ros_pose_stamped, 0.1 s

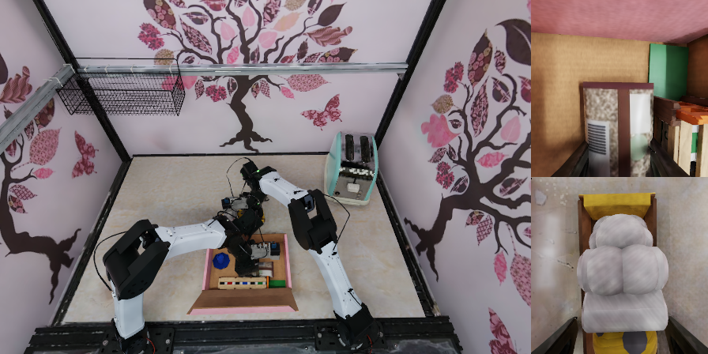R 402 5 18, -6 37 -93, 99 17 0, 79. L 197 -35 20, -17 -39 -91, -98 -1 18, 50. Camera -143 -54 879, 65 -2 -76, -3 -100 0
right_pose: {position: {x: 0.4019, y: 0.0051, z: 0.0184}, orientation: {x: -0.633, y: -0.749, z: -0.126, w: 0.146}}
right_gripper: {position: 0.0792}
left_pose: {position: {x: 0.1966, y: -0.0354, z: 0.0205}, orientation: {x: 0.705, y: -0.676, z: 0.075, w: 0.201}}
left_gripper: {position: 0.0498}

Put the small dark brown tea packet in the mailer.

right_pose: {position: {x: 0.4011, y: 0.0057, z: 0.0193}, orientation: {x: -0.633, y: -0.749, z: -0.128, w: 0.148}}
right_gripper: {position: 0.0802}
left_pose: {position: {x: 0.1919, y: -0.0315, z: 0.0197}, orientation: {x: 0.707, y: -0.676, z: 0.063, w: 0.200}}
left_gripper: {position: 0.0382}
